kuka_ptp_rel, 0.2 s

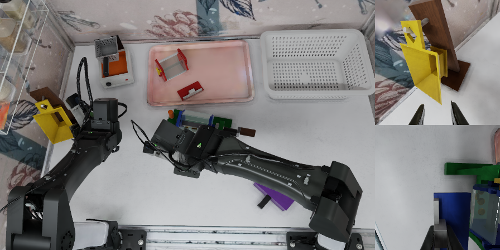R joints 64 110 98 -60 7 -18, 215 79 162, 23 23 -95, 96 -19 19, 14. L joints -4 84 43 -13 -55 -26, 327 418 142, 40 79 -47, 75 -57 -34, 31. Camera -11 7 905, 40 8 -91, 2 -100 -8

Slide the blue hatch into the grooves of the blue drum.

R: PTP_REL {A1 -0.66, A2 0.77, A3 0.52, A4 -0.04, A5 -0.22, A6 -0.78}
R: GRIP(0.0)
L: GRIP(32.1)
